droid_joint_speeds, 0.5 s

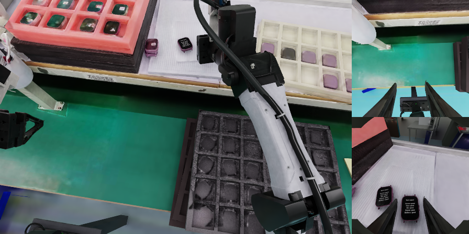R joints 24 135 145 -42 5 3, 595 -54 287, 81 27 -52, 32 -95 -1, 49. L joints 9 76 96 -82 6 10, 281 329 307, 48 -2 -88, -4 -100 1, 53. Camera 170 -23 699, 40 6 -92, 14 -99 0

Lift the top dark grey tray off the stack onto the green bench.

[0.02, -0.48, -0.55, -0.03, -0.02, 0.00, 0.46, -0.57, -0.08, -0.23, 0.18, -0.28, -0.50, 0.65]
